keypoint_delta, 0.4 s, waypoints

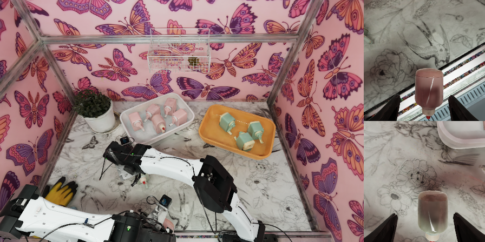R -199 764 392, -21 88 42, 90 0 44, 77. L -82 756 169, 24 88 42, 86 2 -52, 67. Camera 879, -1 77 64, 100 1 0

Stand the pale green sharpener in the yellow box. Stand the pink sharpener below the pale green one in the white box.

R507494497501502502510498503 L500500500496500502504500497
